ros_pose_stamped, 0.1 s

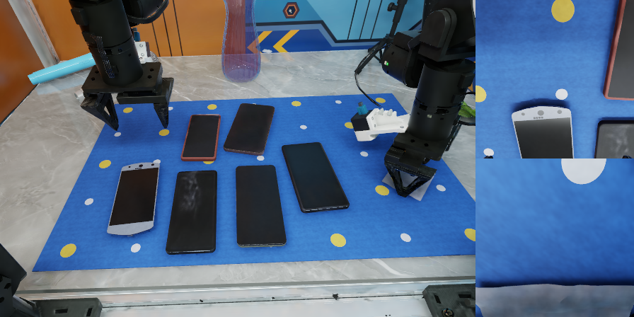R 221 -276 19, -10 -10 -99, 73 -69 -1, 93. L 285 186 105, 8 0 -100, 0 -100 0, 81. Camera -108 26 392, 72 0 -70, -3 -100 -3
right_pose: {position: {x: 0.2214, y: -0.2759, z: 0.0187}, orientation: {x: 0.916, y: 0.395, z: -0.066, w: 0.024}}
right_gripper: {position: 0.0934}
left_pose: {position: {x: 0.2846, y: 0.1861, z: 0.1050}, orientation: {x: -0.999, y: -0.001, z: -0.038, w: 0.002}}
left_gripper: {position: 0.0812}

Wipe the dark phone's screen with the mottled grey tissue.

right_pose: {position: {x: 0.2202, y: -0.2761, z: 0.0593}, orientation: {x: 0.916, y: 0.395, z: -0.068, w: 0.023}}
right_gripper: {position: 0.0936}
left_pose: {position: {x: 0.2848, y: 0.1860, z: 0.1049}, orientation: {x: -0.999, y: -0.001, z: -0.039, w: 0.002}}
left_gripper: {position: 0.0801}
